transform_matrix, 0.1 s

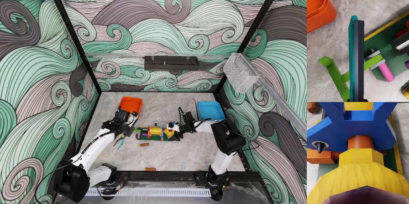R 287 -71 31, 3 76 -65, 100 -4 0, 86. L 270 207 137, 47 -17 -87, -53 -84 -12, 12. Camera -135 54 887, 65 0 -76, 1 -100 1
right matrix: 0.023 0.999 0.028 0.287 0.645 -0.036 0.763 -0.071 0.764 0.000 -0.646 0.031; gripper: 0.086
left matrix: 0.703 -0.534 0.469 0.270 -0.521 -0.836 -0.171 0.207 0.484 -0.124 -0.866 0.137; gripper: 0.012

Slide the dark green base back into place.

right matrix: 0.023 0.999 0.028 0.287 0.645 -0.036 0.763 -0.071 0.763 0.000 -0.646 0.031; gripper: 0.067
left matrix: 0.704 -0.533 0.469 0.270 -0.520 -0.837 -0.171 0.206 0.483 -0.124 -0.867 0.137; gripper: 0.000
